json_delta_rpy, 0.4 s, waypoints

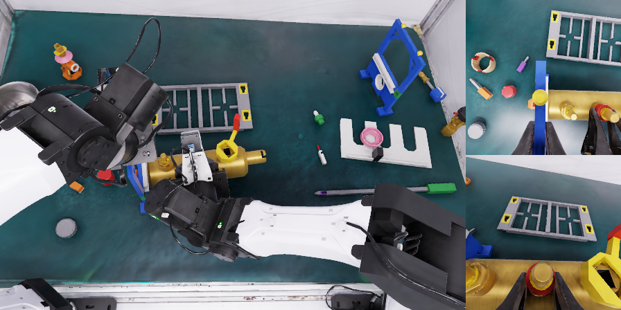R 281 58 100, 89 12 -45, 15 -99 4, 29. L 272 171 185, 48 7 -87, 17 -99 1, 9. Camera -14 21 724, 44 -5 -90, -2 -100 5

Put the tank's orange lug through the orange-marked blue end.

{"right": {"position": {"x": 1.2, "y": -1.4, "z": -14.4}, "rotation": {"roll": -1.2, "pitch": 0.1, "yaw": 0.0}, "grip": 0.00}, "left": {"position": {"x": 0.1, "y": -2.5, "z": -14.2}, "rotation": {"roll": -1.4, "pitch": 0.1, "yaw": -0.4}, "grip": 0.00}}
